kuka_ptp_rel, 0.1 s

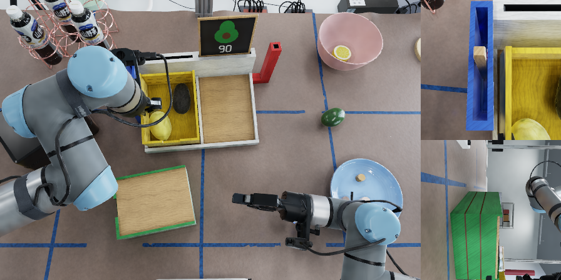R joints 17 -78 97 -155 267 99, 312 -94 89, 15 99 0, 0 0 100, 29. L joints -38 -128 -96 -91 -103 -69, 536 157 130, 24 1 -97, 7 -100 1, 7. Camera 229 -12 786, 33 -2 -95, -1 -100 2

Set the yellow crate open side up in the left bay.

R: GRIP(30.1)
L: PTP_REL {A1 0.00, A2 -0.02, A3 0.16, A4 -0.14, A5 0.00, A6 0.00}
L: GRIP(0.1)
